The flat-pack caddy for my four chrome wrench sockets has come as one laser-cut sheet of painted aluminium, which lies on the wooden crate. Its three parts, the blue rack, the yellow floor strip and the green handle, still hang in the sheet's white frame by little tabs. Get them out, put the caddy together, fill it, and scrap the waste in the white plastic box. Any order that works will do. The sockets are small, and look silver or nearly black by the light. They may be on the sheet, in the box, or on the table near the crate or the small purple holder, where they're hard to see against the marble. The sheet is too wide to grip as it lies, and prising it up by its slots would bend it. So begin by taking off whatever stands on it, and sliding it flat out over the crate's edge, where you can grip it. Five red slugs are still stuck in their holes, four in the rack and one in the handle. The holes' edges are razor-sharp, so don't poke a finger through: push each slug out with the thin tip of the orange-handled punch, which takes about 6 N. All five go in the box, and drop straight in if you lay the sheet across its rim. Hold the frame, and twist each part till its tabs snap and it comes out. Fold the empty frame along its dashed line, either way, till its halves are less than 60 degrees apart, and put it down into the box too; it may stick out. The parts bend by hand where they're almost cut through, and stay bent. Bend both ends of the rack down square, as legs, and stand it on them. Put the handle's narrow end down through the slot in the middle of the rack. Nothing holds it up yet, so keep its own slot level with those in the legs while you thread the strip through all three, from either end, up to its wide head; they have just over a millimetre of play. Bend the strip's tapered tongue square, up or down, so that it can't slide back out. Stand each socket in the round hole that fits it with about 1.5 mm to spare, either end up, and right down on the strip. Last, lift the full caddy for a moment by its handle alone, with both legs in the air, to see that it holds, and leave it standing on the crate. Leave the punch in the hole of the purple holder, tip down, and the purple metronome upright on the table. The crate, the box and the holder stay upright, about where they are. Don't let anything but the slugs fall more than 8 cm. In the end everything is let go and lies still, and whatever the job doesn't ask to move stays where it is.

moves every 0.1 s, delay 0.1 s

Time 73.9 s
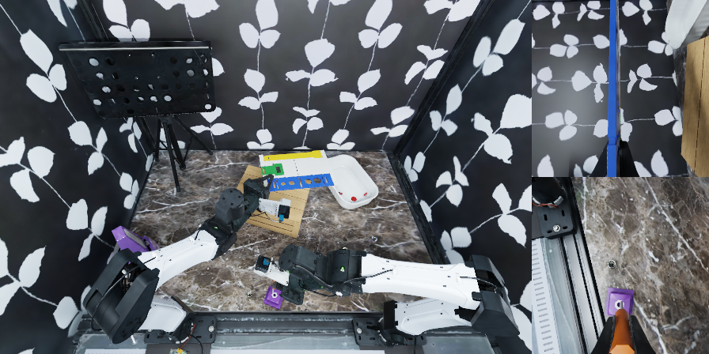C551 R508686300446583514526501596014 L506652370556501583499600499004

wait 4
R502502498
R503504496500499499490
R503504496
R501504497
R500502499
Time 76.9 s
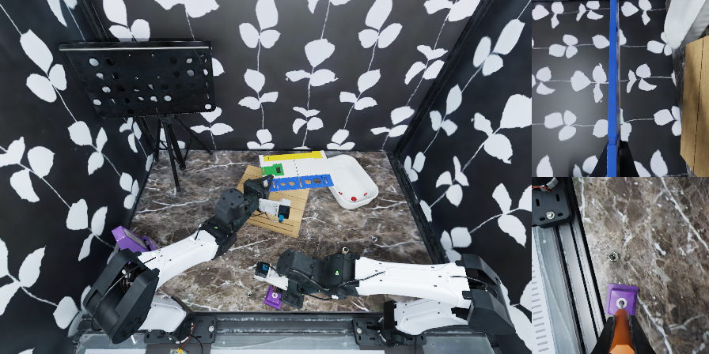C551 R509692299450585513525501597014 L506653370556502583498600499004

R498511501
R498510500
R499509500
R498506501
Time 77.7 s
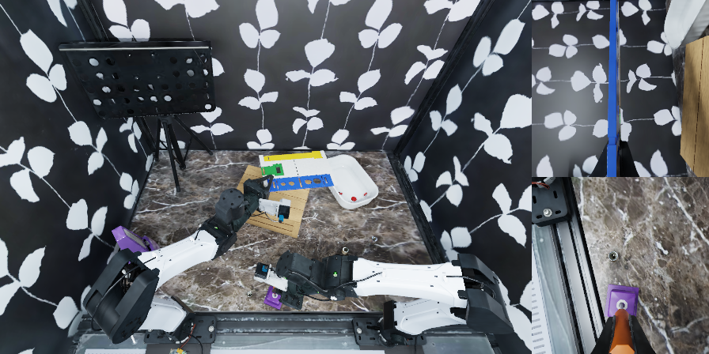C551 R509694299450585512525501597014 L506653370556502583498600499004

R499502501
hold
hold
hold
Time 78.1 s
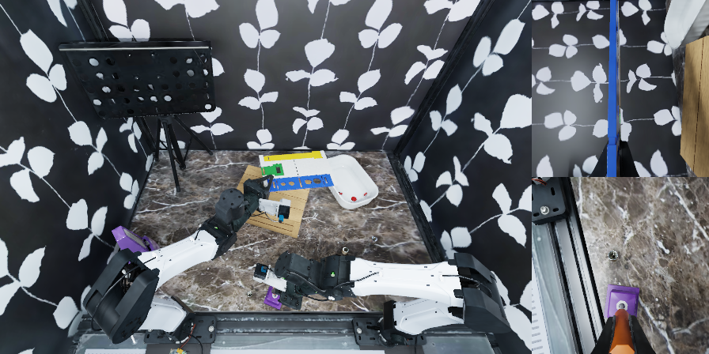C551 R508695299451586512525501597014 L506653370556502583498600499004

hold
R500499500500500501516
R500499500500500501516
R500499500500500501514
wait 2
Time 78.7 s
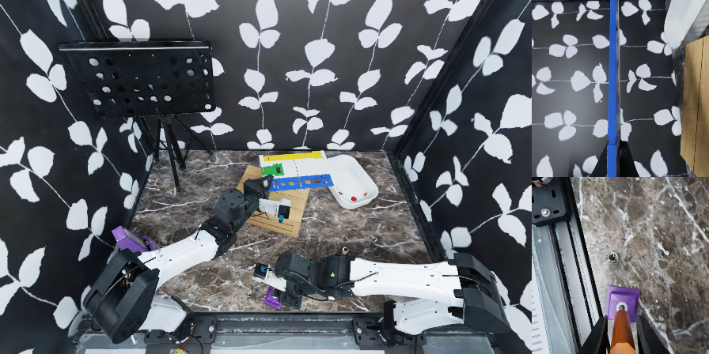C551 R508695299450586512525501597029 L506653370556502583498600499004

hold
R501500500500500500516
R501499500500500500516
R501499500500500500509
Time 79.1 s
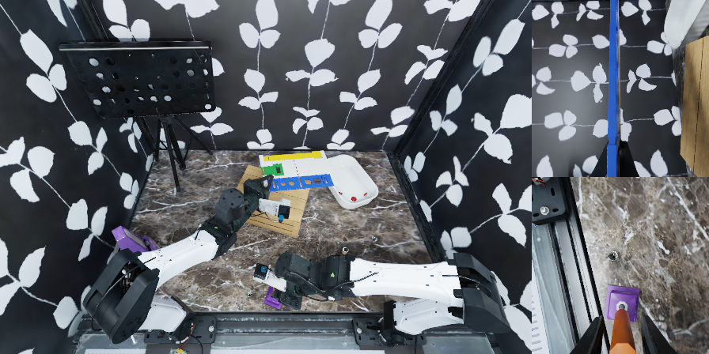C551 R508695299450586512525501597041 L506653370556502583498600499004

hold
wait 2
R509485497
R517472495
R525455497502499501500
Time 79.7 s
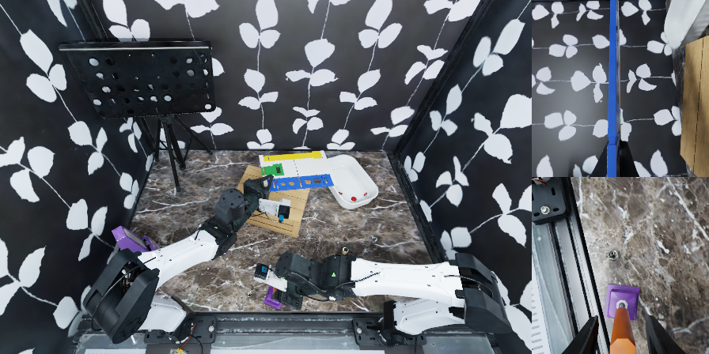C551 R509695299450586512525501597045 L506653370556502583498600499004

R527445500503499502500
R529440505505498502500
R532441509507496500500
R534443511508495499500
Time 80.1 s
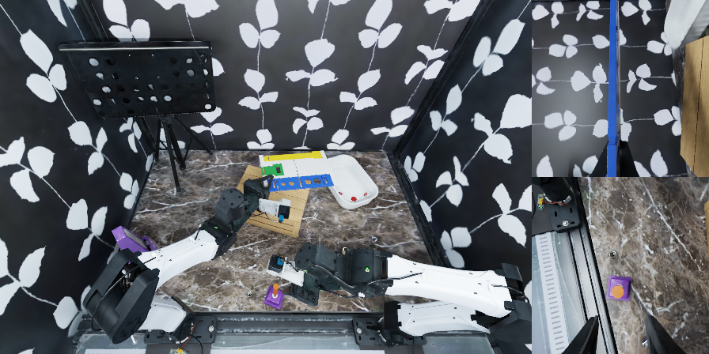C551 R516676299444582515525499597045 L506653370556502583498600499004

R535443510509494499500
R535444510509493499500
R535445510510492500500
R537449515512491501500
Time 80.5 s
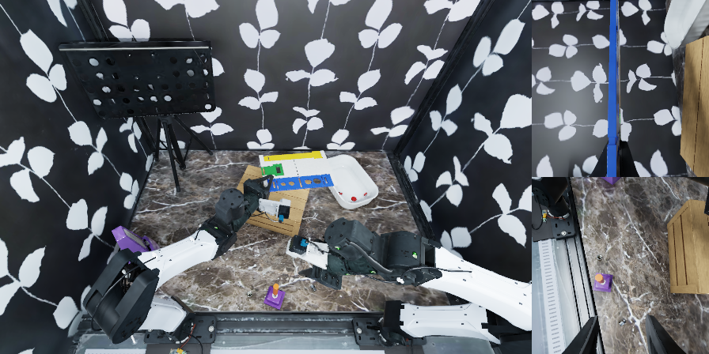C551 R526655305440577523525490596045 L506653370556502583498600499004

R539454519515489503500
R540462527519486505500
R538468530523482508500
R533477534526478510500
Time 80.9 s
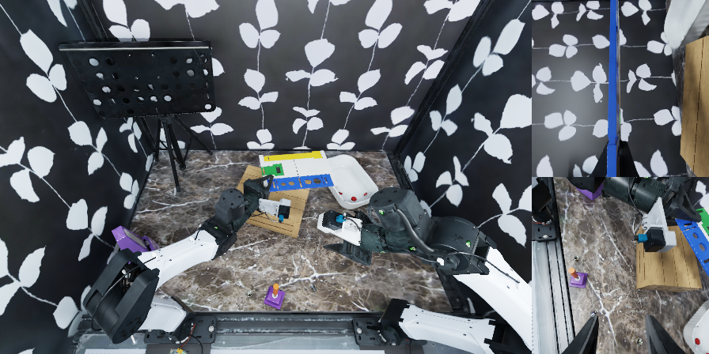C551 R540640317436569535527477594045 L506653370556502583498600499004

R526483536530474512500
R519489538532470514500
R516489540535469515500
R514488544537469517500
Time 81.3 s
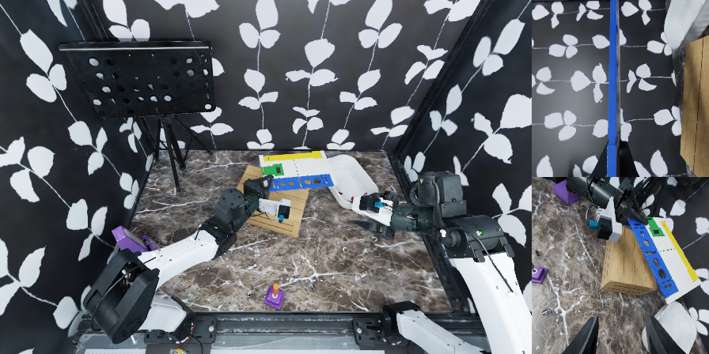C551 R555638330430555545524459588045 L506653370556502583498600499004

R515492548537471517500
R514499549536475517500
R514505550534479516500
R511510548532482514494
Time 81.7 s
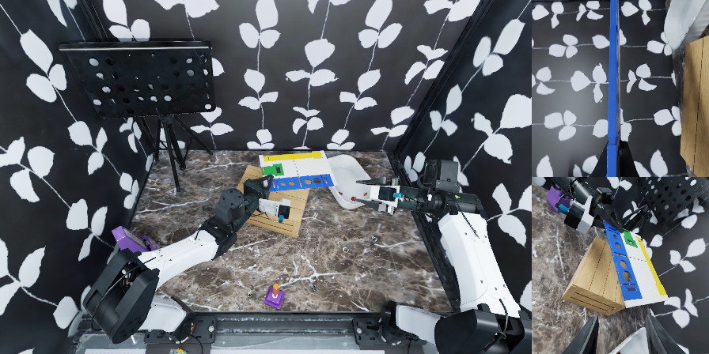C551 R563641349415532541515440579045 L506653370556502583498600499004

R511515550529485512494
R508521552526487511491
R506522552523489510494
R486510543518491507500
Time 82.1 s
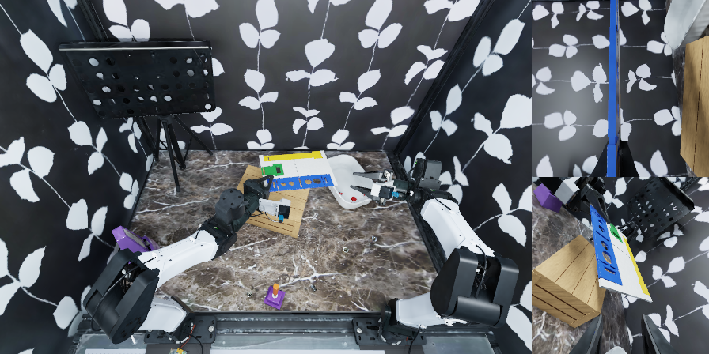C551 R567651367407510535515424563036 L506653370556502583498600499004

R466500535515493505500
R466496522511494503500
R477493512507497503500
R497492507504501502500
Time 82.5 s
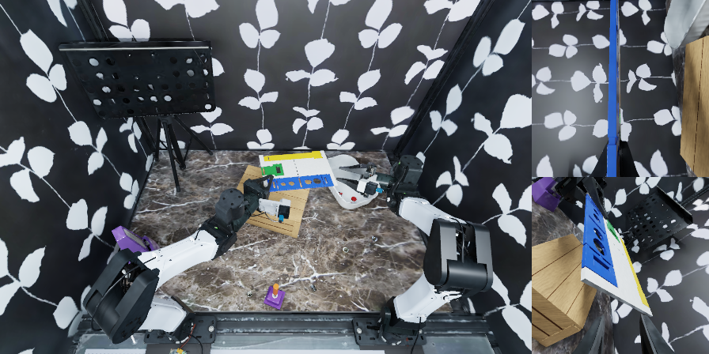C551 R559655376404503528514418555035 L506653370556502583498600499004

R504498507
R504504506497502501500
R503507506496502501500
R503508506496502501500
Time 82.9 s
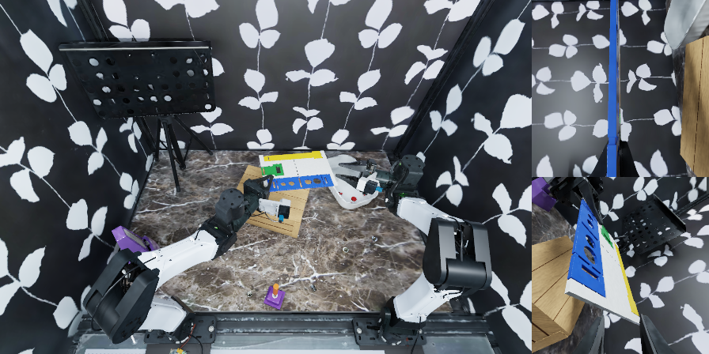C551 R558651377404500527514415550035 L506653370556502583498600499004

R502507504497501500500
R501504502
hold
hold
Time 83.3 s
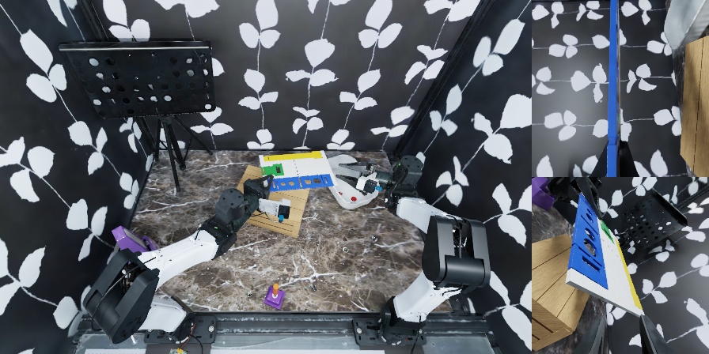C551 R559653378404500528516417553035 L506653370556502583498600499004

hold
R500498500
R500497500
R500497500
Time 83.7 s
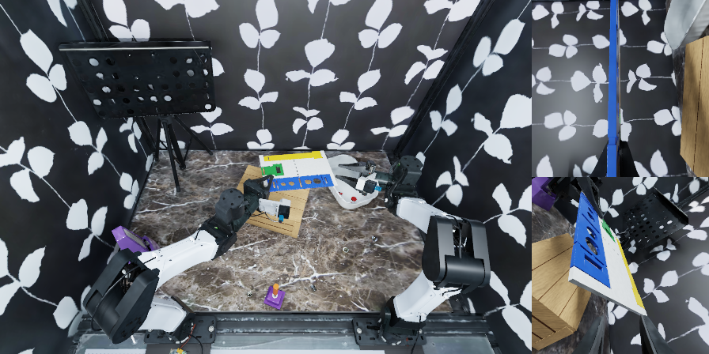C551 R559654378404501528515417554035 L506653370556502583498600499004

R500496500
R500496500
R500496500
R500497500
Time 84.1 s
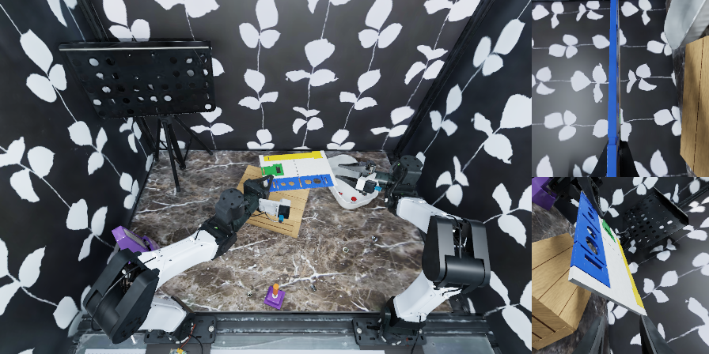C551 R559654378404501528515417553035 L506653370556502583498600499004

R499498499
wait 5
R495499500511500497500
R490500502521500495500
R487501503530500492505
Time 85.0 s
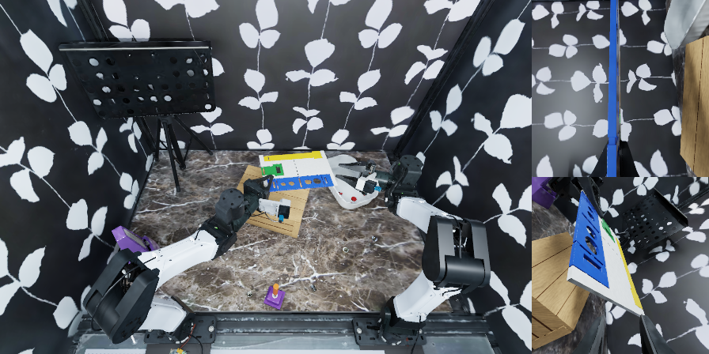C551 R559653378404500529514414550035 L506653370556502583498600499004

R484502504534501491505
R483506506535501490505
R483508508536502490500
R479509511526502493496
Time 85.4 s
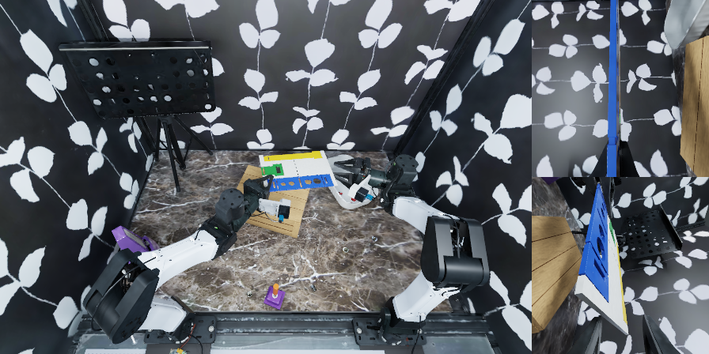C551 R554651378404499528508403524040 L506653370556502583498600499004

R476508513516502495495
R482506511508502498490
R490505509504502499492
R498507508501502499483
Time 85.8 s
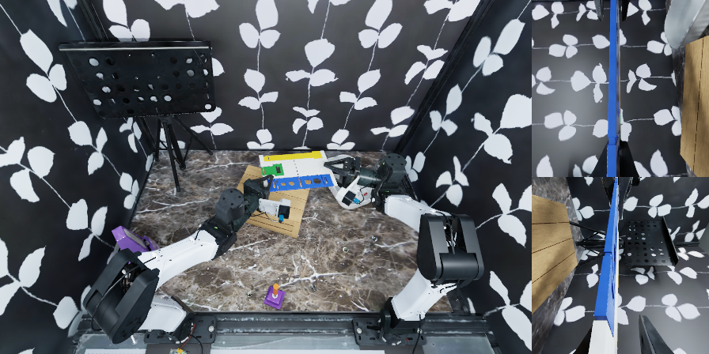C551 R547652380404499527502400502033 L506653370556502583498600499004

R499508507500502499486
R500507506499502500477
R499507506499501500483
R500505505 L500503500
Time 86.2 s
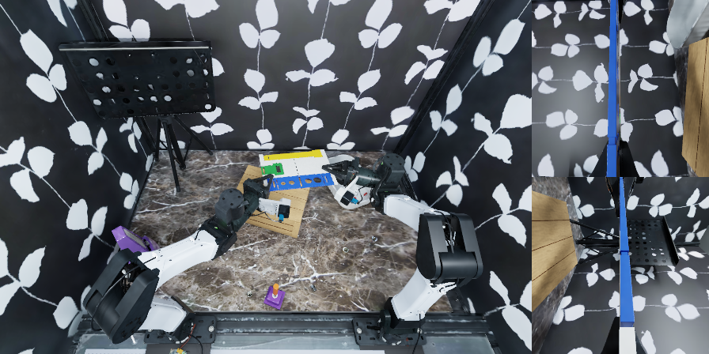C551 R547652380404499528501400501004 L506652370556501583499600500004

R501504504 L500502500
R501504503 L501502500499500501515
R501503503 L501501500500501501515
R501502502 L501501500500501501512
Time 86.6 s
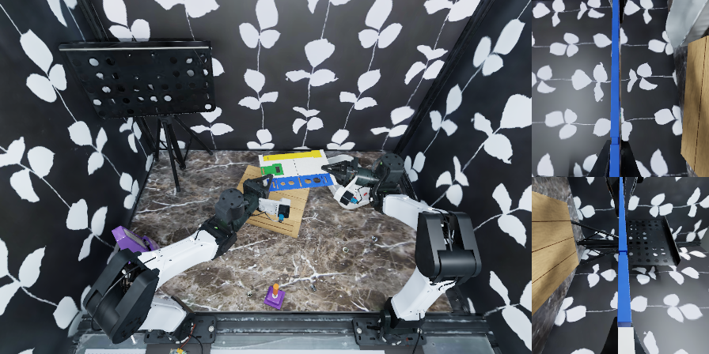C551 R546653381404499527502400502004 L505652370555501583499600499006

R501498501 L501503500
R500498500 L501503500
R500498500 L501503500
R501498501 L501503500499501501516
R501498501 L501503500499500501516
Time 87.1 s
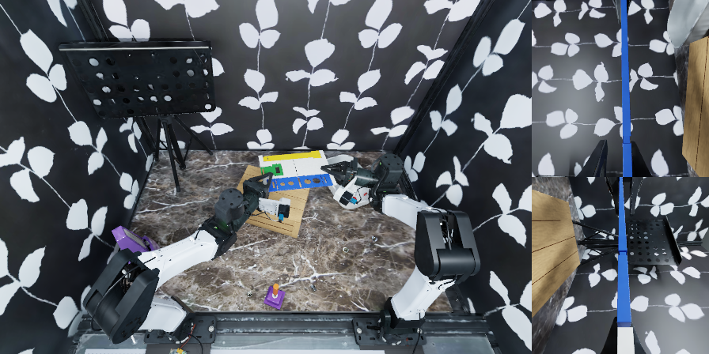C551 R546654381404499528501400502004 L505651370556500583500600500022

R500498498 L500505500498500502509
R498498494 L499509501497499502500
R499498494 L499509501497499502500
R499497494 L499508501497499502500
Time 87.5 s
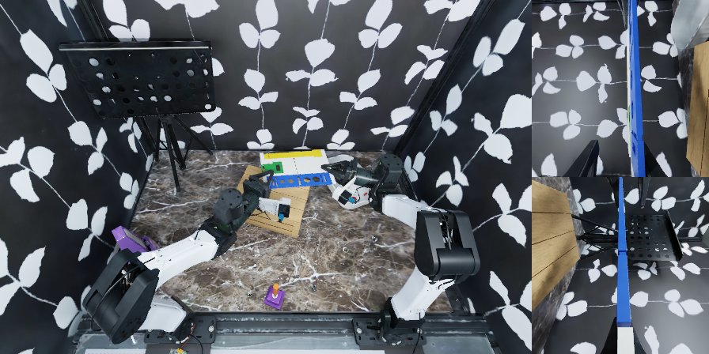C551 R547655383405499531501400502004 L506650370557498582501600501034

R499497495 L487508496497499502500
R499496495 L474507491498499502500
R499496496 L466507489496503500500
R499496497 L464508490494507499500
